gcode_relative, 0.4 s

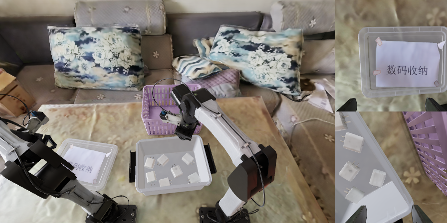R 281 -64 200, 13 7 -99, 92 -38 10, 53. L 208 496 202, 33 -14 -93, -15 -98 9, 78. Camera -101 -4 819, 62 2 -78, 3 -100 0

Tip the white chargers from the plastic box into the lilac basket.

T1 G91 G1 X0.6 Y33.5 Z-19.3 A-2.6 B2.0 C9.9 S52.2
T2 G91 G1 X0.1 Y0.2 Z0.4 A0.1 B0.0 C0.0 S78.4
